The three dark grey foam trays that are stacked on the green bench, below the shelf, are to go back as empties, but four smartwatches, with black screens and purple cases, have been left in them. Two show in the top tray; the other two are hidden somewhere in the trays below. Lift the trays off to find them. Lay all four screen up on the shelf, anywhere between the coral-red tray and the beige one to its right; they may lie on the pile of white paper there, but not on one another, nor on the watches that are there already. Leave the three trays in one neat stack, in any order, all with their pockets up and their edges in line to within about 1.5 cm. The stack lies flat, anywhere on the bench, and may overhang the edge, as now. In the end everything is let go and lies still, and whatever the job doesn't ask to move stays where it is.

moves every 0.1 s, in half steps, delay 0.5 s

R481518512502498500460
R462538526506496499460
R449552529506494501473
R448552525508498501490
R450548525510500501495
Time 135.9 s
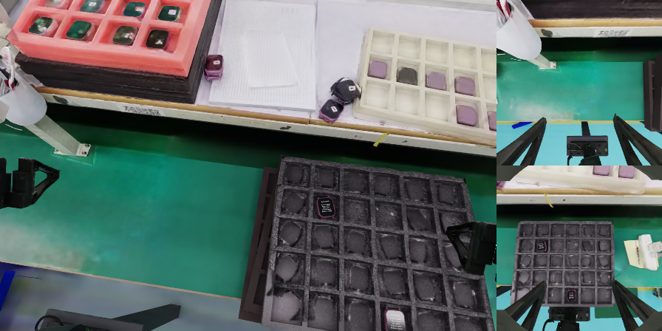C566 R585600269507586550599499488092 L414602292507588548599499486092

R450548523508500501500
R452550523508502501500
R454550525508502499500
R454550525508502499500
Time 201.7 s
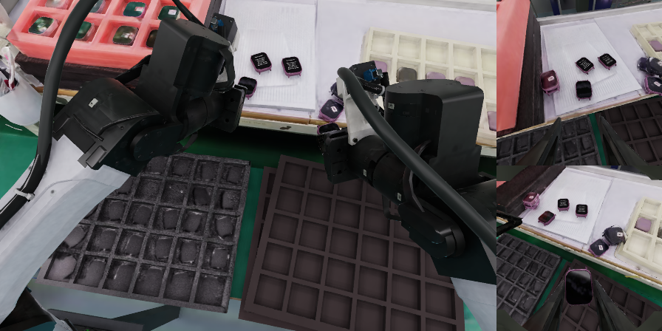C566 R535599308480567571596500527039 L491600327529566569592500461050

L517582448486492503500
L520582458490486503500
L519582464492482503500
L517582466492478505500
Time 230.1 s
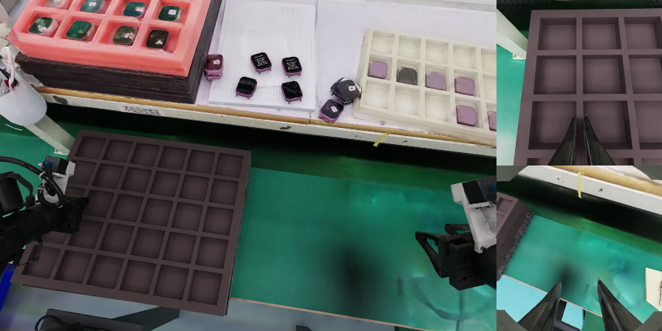C566 R579618273487581557598501521050 L408653295508583556599500486010

L502494502
L500496502
hold
hold
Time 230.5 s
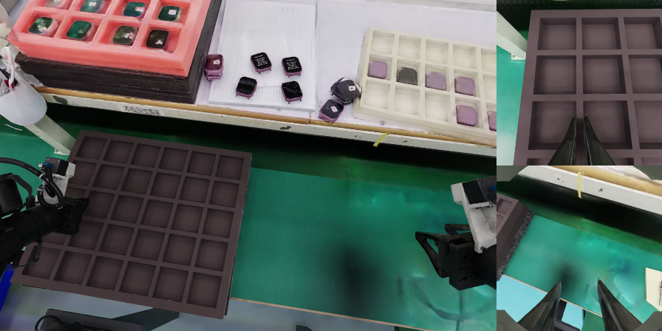C566 R579618273487581557598501521050 L408653294509582556599499485010

hold
L498500504500496500492
L499500506500494500492
L498500504500494500492
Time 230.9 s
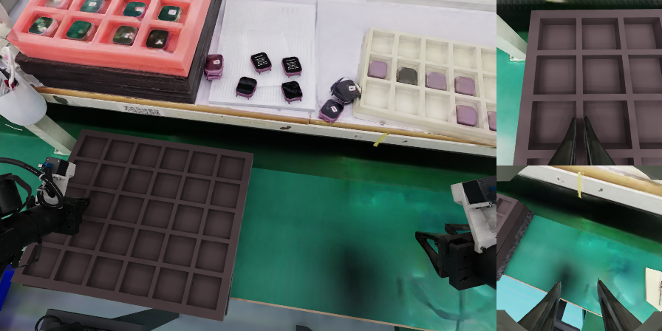C566 R579618273487581557598501521050 L409652294510582556599499484010

L496500504
L496500504
L498500504
L498500504
L496500504
L496502502
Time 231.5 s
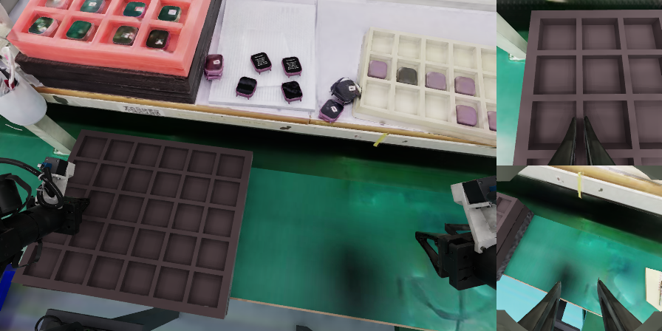C566 R579618273487581557598501521050 L409652294510582556599498485010

L496502502
hold
hold
hold
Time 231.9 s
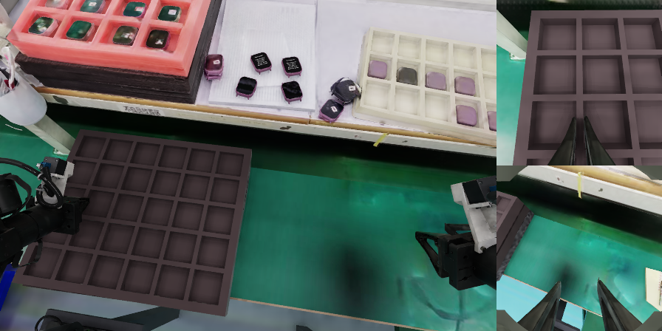C566 R579618273487581557598501521050 L408652295510582557599497487010

hold
hold
hold
hold
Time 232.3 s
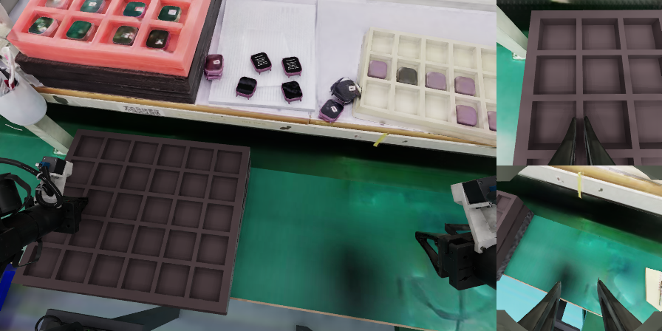C566 R579618273487581557598501521050 L408652295508582557599498488010

L504502500
L508504499
L508504499
L504506496
L501506494
L499506494
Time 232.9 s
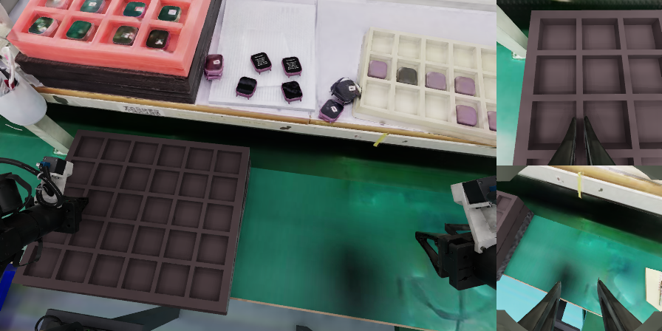C566 R579618273487581557598501521050 L408653295508582557599498488010

L499506494
L499506494
L499506494
L500504496
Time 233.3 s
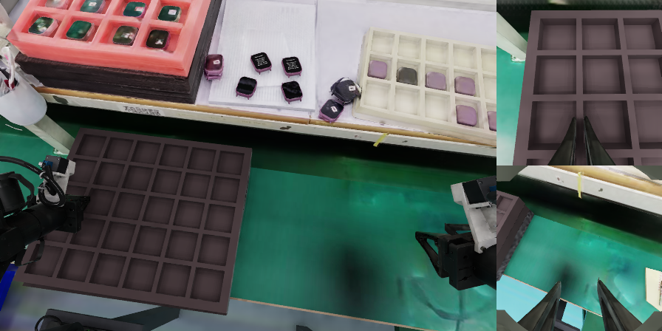C566 R579618273487581557598501521050 L409652295509582557599499487010

L500504496
L500504496
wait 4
L500502498500502500524
L500502498500502500524
L500500500500502500517
L500496502
L500496502
L500496502
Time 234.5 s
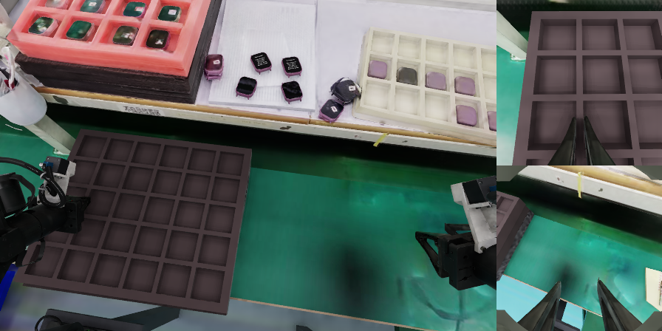C566 R579618273487581557598501521050 L409653295509582557599498487015

L497474512
L496452522
L500402516
L501368506506502501500
L501396506508502503500
L499432514512502503500
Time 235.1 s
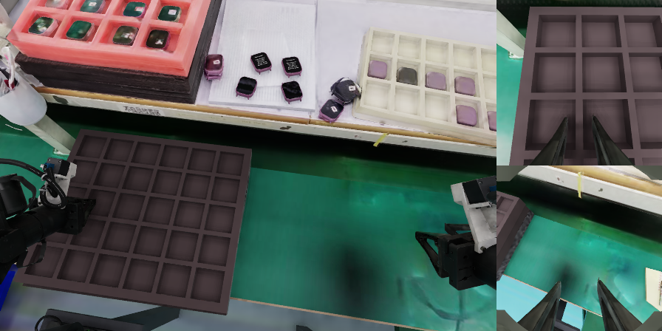C566 R579618273487581557598501521050 L409654294509582556599498487032

L499474508506502501500
L498488504
L501488506
L501488506
